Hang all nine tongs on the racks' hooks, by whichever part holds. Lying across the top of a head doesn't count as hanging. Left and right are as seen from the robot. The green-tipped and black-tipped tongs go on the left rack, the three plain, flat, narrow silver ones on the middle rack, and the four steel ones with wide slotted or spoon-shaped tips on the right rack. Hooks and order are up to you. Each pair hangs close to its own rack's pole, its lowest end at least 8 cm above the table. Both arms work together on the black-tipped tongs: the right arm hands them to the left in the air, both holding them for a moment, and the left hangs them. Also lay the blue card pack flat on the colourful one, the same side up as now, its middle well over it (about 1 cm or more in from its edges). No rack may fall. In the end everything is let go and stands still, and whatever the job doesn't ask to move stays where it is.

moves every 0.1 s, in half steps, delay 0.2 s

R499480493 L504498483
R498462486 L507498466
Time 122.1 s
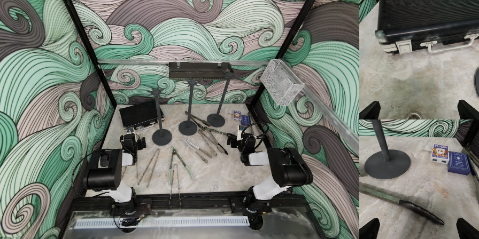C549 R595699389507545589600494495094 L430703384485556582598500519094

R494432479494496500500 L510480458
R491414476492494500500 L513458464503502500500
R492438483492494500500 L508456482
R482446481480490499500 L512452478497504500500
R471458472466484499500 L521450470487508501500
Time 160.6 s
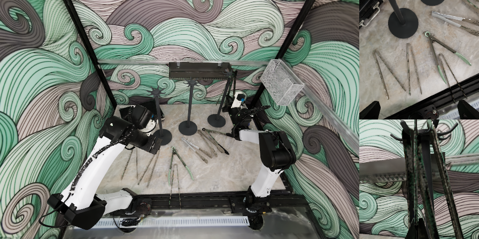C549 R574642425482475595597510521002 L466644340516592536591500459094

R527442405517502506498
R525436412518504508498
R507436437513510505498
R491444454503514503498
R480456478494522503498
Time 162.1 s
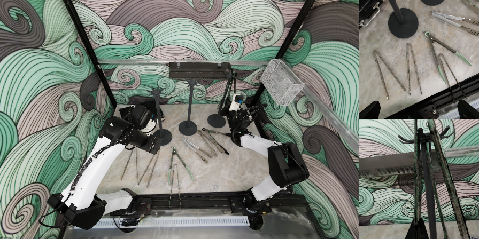C549 R571641414495488599599511506002 L466644340516592536591500459094

R506458492514504503498
R506458492514504503498
R507458490514504503498
R506458492514502503498
R506458492514502503498
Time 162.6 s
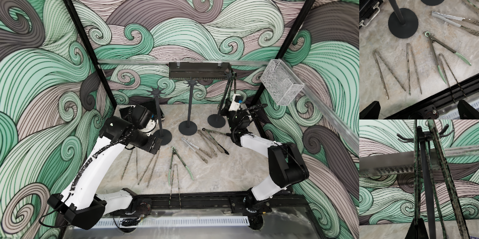C549 R571641414495489599599511506002 L466644340516592536591500459094

R506458492514502503498
R505458490514502503498
R505458490514502503498
R505458490514502503498
R505458490514502503498
R506458492514502503498
R506460492514502503498
R503464492513502502498
R503472492510502502498
R503474492507502502498
R505476493507502502498
R502476493507500502498
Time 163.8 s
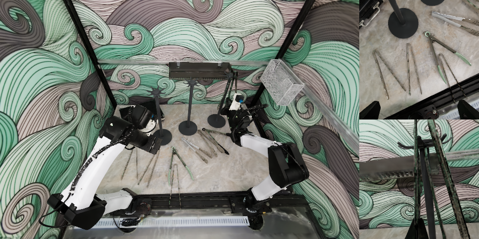C549 R572639414496486599599512505002 L466644340516592536591500459094

R503478492507500502498
R502478493507500502498
R486478485513498502498
R471480480520496504498
R453486478524494502498
R439502480524492502498
R439518499514496501498
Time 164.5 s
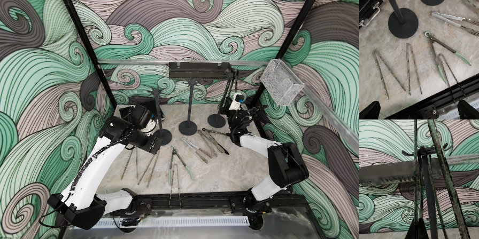C549 R568634413495478597599513508002 L466644340516592536591500459094

R446520515508498500498
R466508537
R479492551507502502498
R492486553507504502498
R495492551
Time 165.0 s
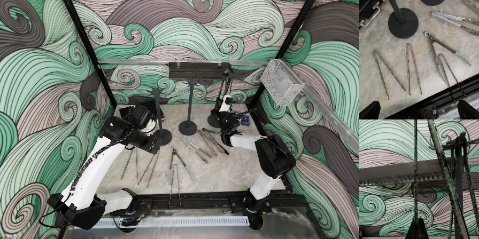C549 R557638418492473596599512512002 L466644340516592536591500459094

R510502532
R526508520499500499498
R538512500
R537510490496496498498
R536512480497492500498
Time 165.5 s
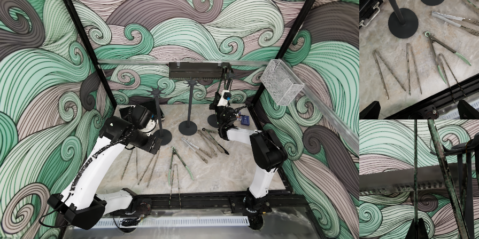C549 R559636424494470595599512511002 L466644340516592536591500459094

R542506475499492501498
R546494474500492503498
R545484475503492506498
R543484479503492506498
R542488483501490504498
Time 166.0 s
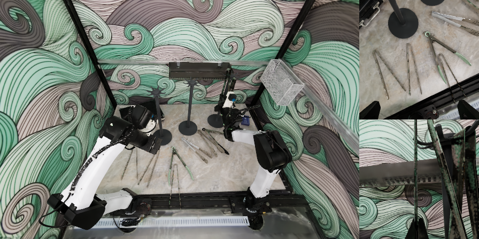C549 R566639423491473596599511513002 L466644340516592536591500459094

R539494492501490504498
R537496496501488504498
R530496497501490504498
R524496500501492504498
R517496495500494506498
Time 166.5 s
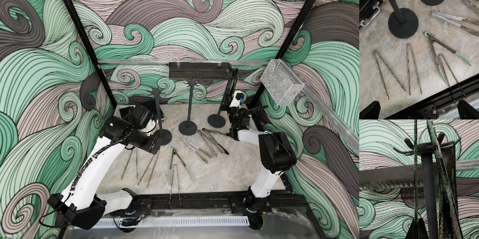C549 R573638423487472595598511517002 L466644340516592536591500459094

R513496491500494506498
R516496467501496504498
R517496444
R517496421
R515484416504496504498
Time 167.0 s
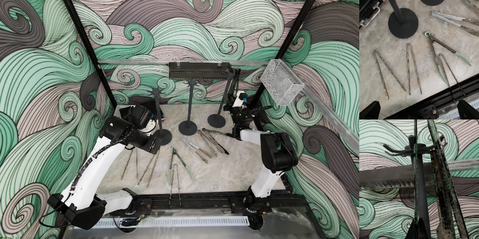C549 R577639422486474596598512517002 L466644340516592536591500459094

R510478437506496503498
R498476453501502501498
R487482463496508501498
R487496471491508502498
R482502481489510500498
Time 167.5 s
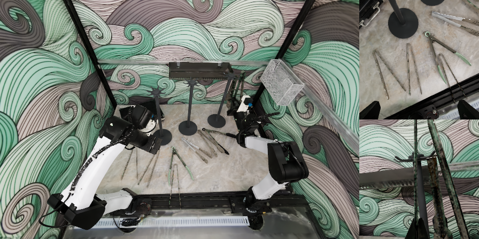C549 R578635411487472595598512517002 L466644340516592536591500459094

R488512492485514498498
R487514498482516498498
R487502498486514497498
R496488496493512498498
R499484499496512498498
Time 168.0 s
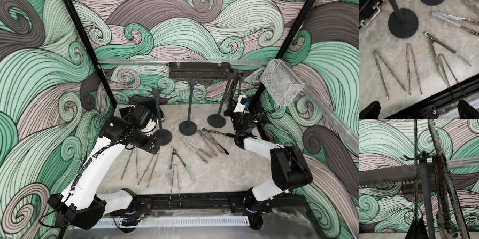C549 R573636410492479598599513511002 L466644340516592536591500459094

R500486503497510500498
R495486507497508500498
R497490503
hold
R499506501
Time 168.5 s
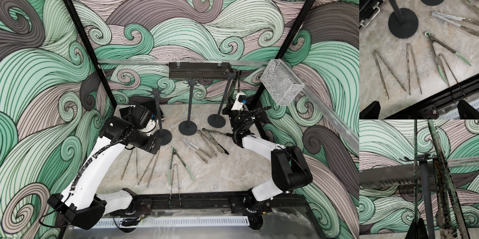C549 R572633411497480598599513506002 L466644340516592536591500459094

R497506500
R497504500
R497504500
R496504498
R496502498
R496504498
R496502498
R496502498
R496502498
R496502498
R496502498
R496502498
hold
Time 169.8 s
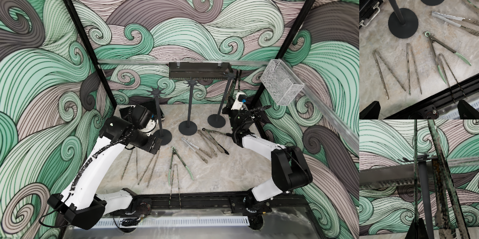C549 R572634411498482598599512504002 L466644340516592536591500459094

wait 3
R502504509500496500498
R505508520500492500498
R503510530500492500498
R503512538500492500498
R498510540501492501498
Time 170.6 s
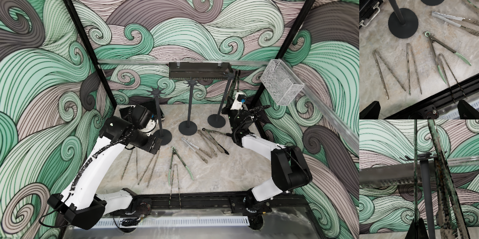C549 R572635413496482598599512506002 L466644340516592536591500459094

R497504538503494503498
R498498537503496503498
R500496535506496503498
R501506534506496503498
R501518534507498505498
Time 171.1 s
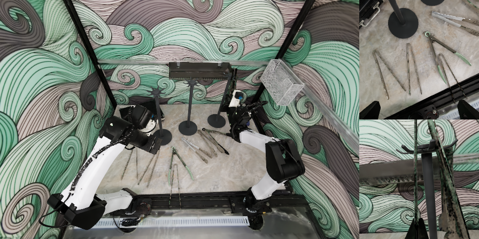C549 R571636420494483598599511508002 L466644340516592536591500459094

R502536526510498505498
R504544516515498505498
R504556510515498505498
R505566509511498503498
R505562506506498503498
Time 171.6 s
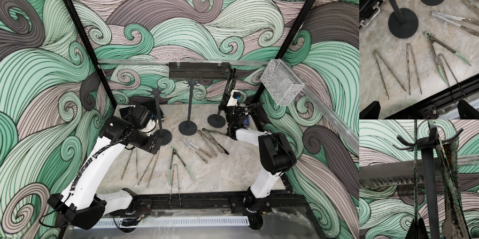C549 R570640425494475597599512509002 L466644340516592536591500459094

R506558503503496500498
R504554502501496501498
R503558503
R503560503497496500498
R503556503
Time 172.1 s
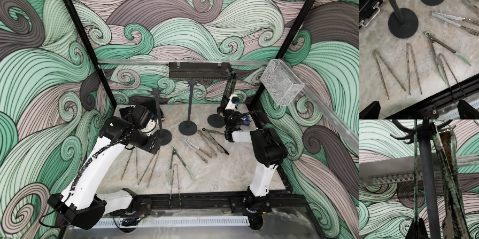C549 R570645425495468595599513510002 L466644340516592536591500459094

R503554503496498498498
R504554504
R504558504496498498498
R504554504493498498498
R503550503493498498498
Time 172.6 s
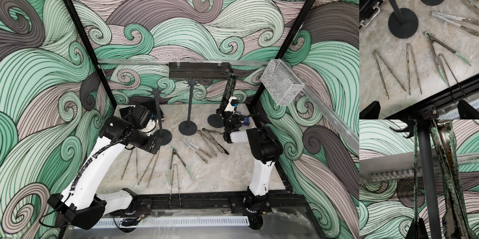C549 R570648426495465594599513510002 L466644340516592536591500459094

R504542502492498500498
R504540502492498500498
R504540502490498498498
R504540502490498498498
R504540502490498498498
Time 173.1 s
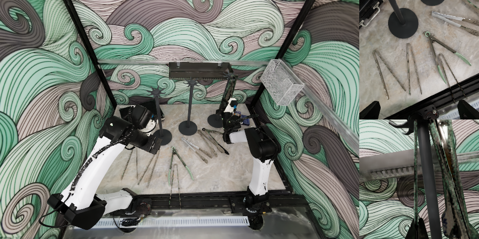C549 R570649426495465593599513510002 L466644340516592536591500459094

R504540502490498498498
R504540502490498498498
R503538503490498498498
R503532506493498498498
R500528506493498498498
R500520506494498500498
R500514503
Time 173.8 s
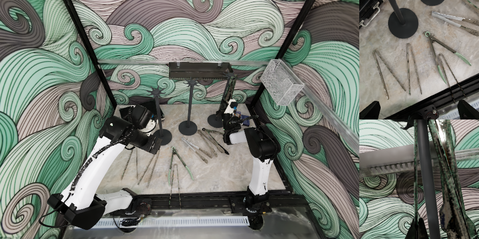C549 R571652426494466594599512510002 L466644340516592536591500459094

R500514503
R500514503
R500514503
R500514503
R500514503
R500514503
R500512503
R497508503
R497508503
R499508501
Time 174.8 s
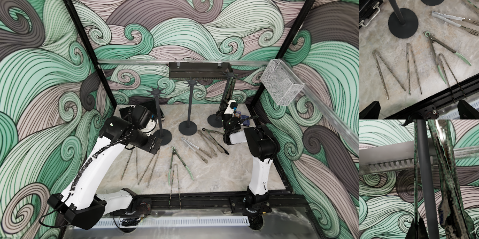C549 R571653426494467594599513511002 L466644340516592536591500459094

R499508501
R499508501
R497508506
R497510508
R497510508
R498510510
R498510510
R497510508
R497508506494500500520
R497506503494500500520
R499504501496500498515
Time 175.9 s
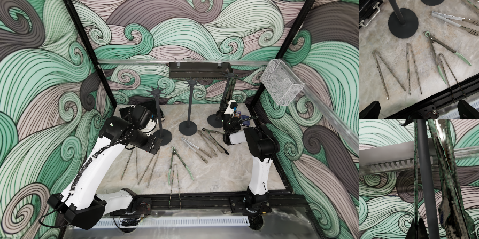C549 R571653426494467594599513511007 L466644340516592536591500459094

R500494497
R502488476
R508484455
R510476437507502502500
R510444425517502504500
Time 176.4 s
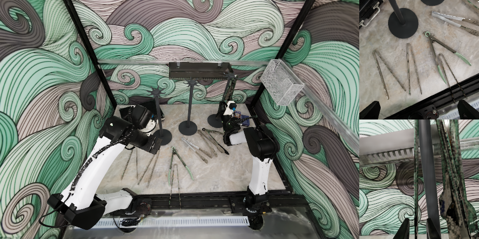C549 R571661425492476597599512511021 L466644340516592536591500459094

R518424431515504505500
R529426443510504505500
R546444461493506504500
R560470477477508502500
R571494489460508501500
